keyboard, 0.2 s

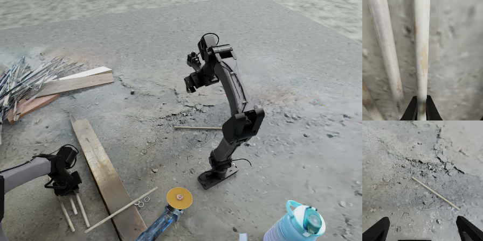R 70 556 704, -26 87 42, 85 0 53, 92. L -474 885 367, 2 100 -3, 81 0 59, 12. Camera 902, 0 74 67, 100 0 0

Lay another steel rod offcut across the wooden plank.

L> r29 s1 x12
